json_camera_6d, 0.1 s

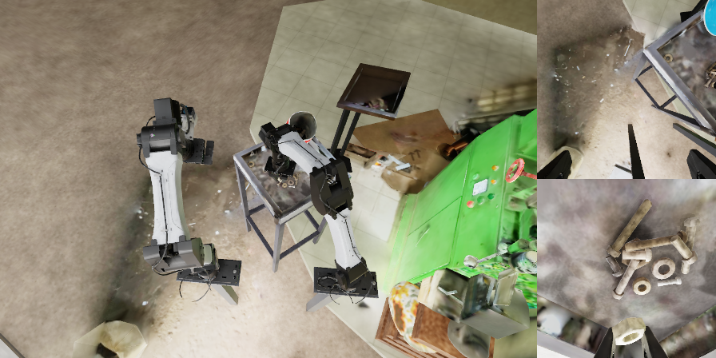R 45 1 1068, 2 54 84, 96 22 -17, 22. L -218 -74 832, 5 4 100, 100 8 -5, 95. Camera 988, 1 -50 -87
{"right": {"position": [0.045, 0.001, 1.068], "rotation": [0.278, -0.810, 0.516, 0.960, 0.221, -0.171], "gripper": 0.022}, "left": {"position": [-0.218, -0.074, 0.832], "rotation": [0.078, -0.996, 0.033, 0.996, 0.076, -0.050], "gripper": 0.095}}

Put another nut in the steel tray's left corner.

{"right": {"position": [0.035, -0.003, 1.069], "rotation": [0.301, -0.808, 0.506, 0.954, 0.254, -0.162], "gripper": 0.019}, "left": {"position": [-0.218, -0.074, 0.832], "rotation": [0.078, -0.996, 0.033, 0.996, 0.076, -0.050], "gripper": 0.095}}
